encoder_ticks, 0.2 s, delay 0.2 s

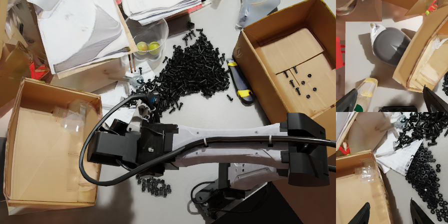R joints 52 72 55 -49 29 101, 237 -55 160, 60 -1 -80, -66 -58 -49, 53. L joints 13 77 97 -86 7 12, 269 274 304, 43 -2 -90, -1 -100 2, 92. Camera -14 -18 932, 29 -19 -94, -55 -84 0
2640,2872,2676,1489,2375,3199,53,2196,2928,3156,1073,2130,2189,92

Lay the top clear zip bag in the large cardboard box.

2706,3003,2743,1559,2473,3316,54,2196,2928,3156,1073,2130,2189,92
